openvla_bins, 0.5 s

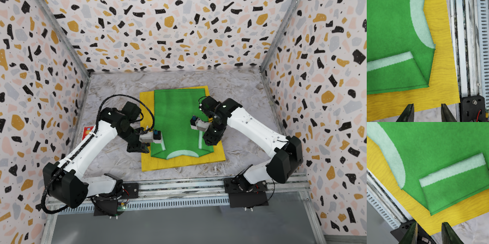R 118 87 870, -16 56 81, 50 -66 56, 28. L -160 115 847, 42 54 73, 1 80 -60, 31. Camera 960, 1 -49 -87

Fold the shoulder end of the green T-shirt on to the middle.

129 134 128 126 100 124 78 141 128 130 126 134 141 86
